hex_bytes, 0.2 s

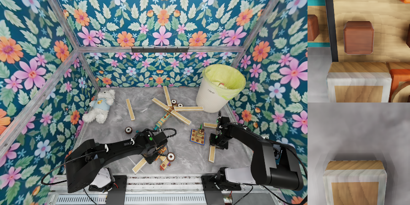R 399 781 251, -2 100 -2, 92 1 -39, 31. L -29 740 175, 0 100 0, 70 0 -71, 36. Camera 799, 0 78 62, 100 0 0

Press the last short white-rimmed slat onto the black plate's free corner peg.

800800800800800800FFF7FA7FE8008008008009B0
